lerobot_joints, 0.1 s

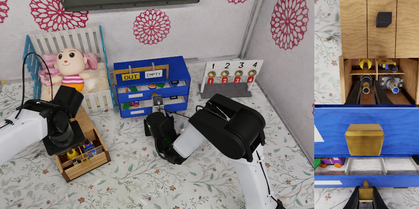R joints 37 122 49 49 36 14, 441 -94 39, 95 -2 -33, -2 -100 0, 20. L joints -24 93 66 -50 -14 -44, 319 200 99, 32 13 -94, 35 -94 -1, 21. Camera -119 2 745, 65 -12 -76, -18 -98 0
{"right_j1.pos": 37.1, "right_j2.pos": 122.0, "right_j3.pos": 48.5, "right_j4.pos": 49.1, "right_j5.pos": 35.8, "right_j6.pos": 14.3, "right_grip.pos": 22, "left_j1.pos": -24.4, "left_j2.pos": 92.8, "left_j3.pos": 66.2, "left_j4.pos": -50.2, "left_j5.pos": -13.7, "left_j6.pos": -44.3, "left_grip.pos": 23}

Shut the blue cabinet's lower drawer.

{"right_j1.pos": 36.0, "right_j2.pos": 123.8, "right_j3.pos": 50.8, "right_j4.pos": 50.1, "right_j5.pos": 35.0, "right_j6.pos": 13.0, "right_grip.pos": 9, "left_j1.pos": -24.4, "left_j2.pos": 92.8, "left_j3.pos": 66.2, "left_j4.pos": -50.2, "left_j5.pos": -13.7, "left_j6.pos": -44.3, "left_grip.pos": 23}
